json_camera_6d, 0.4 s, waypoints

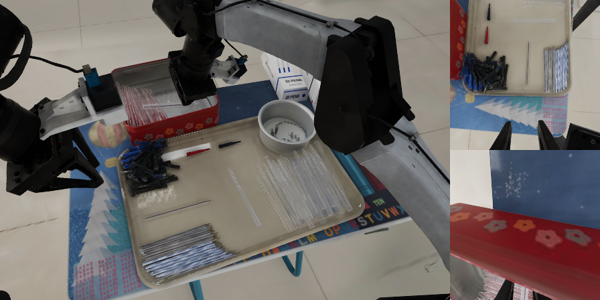R -85 -112 679, -29 40 87, 36 89 -28, 21. L -175 28 419, 44 43 79, 38 70 -60, 30. Camera 497, 3 -63 -78
{"right": {"position": [-0.085, -0.112, 0.679], "rotation": [0.887, -0.234, 0.399, 0.362, 0.888, -0.284], "gripper": 0.021}, "left": {"position": [-0.175, 0.028, 0.419], "rotation": [0.810, -0.568, -0.144, 0.385, 0.701, -0.600], "gripper": 0.030}}

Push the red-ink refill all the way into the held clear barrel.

{"right": {"position": [-0.077, -0.124, 0.650], "rotation": [0.886, -0.245, 0.394, 0.357, 0.903, -0.240], "gripper": 0.022}, "left": {"position": [-0.175, 0.028, 0.419], "rotation": [0.811, -0.568, -0.143, 0.384, 0.701, -0.601], "gripper": 0.030}}
